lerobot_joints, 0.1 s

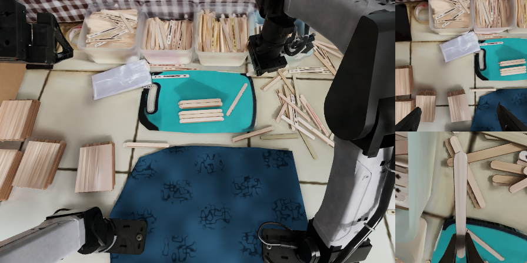R joints 13 128 106 -65 2 86, 437 -133 58, 6 -1 -100, -96 -29 -6, 10. L joints 12 77 94 -82 6 11, 276 271 299, 45 0 -89, -1 -100 0, 92. Camera 53 2 555, 36 4 -93, 6 -100 -2
{"right_j1.pos": 13.2, "right_j2.pos": 127.9, "right_j3.pos": 105.7, "right_j4.pos": -64.9, "right_j5.pos": 2.0, "right_j6.pos": 86.3, "right_grip.pos": 10, "left_j1.pos": 11.6, "left_j2.pos": 76.5, "left_j3.pos": 93.9, "left_j4.pos": -81.8, "left_j5.pos": 5.8, "left_j6.pos": 11.2, "left_grip.pos": 100}

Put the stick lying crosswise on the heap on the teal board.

{"right_j1.pos": 18.1, "right_j2.pos": 131.5, "right_j3.pos": 110.1, "right_j4.pos": -67.0, "right_j5.pos": 1.0, "right_j6.pos": 92.2, "right_grip.pos": 2, "left_j1.pos": 11.6, "left_j2.pos": 76.5, "left_j3.pos": 93.9, "left_j4.pos": -81.8, "left_j5.pos": 5.8, "left_j6.pos": 11.2, "left_grip.pos": 100}
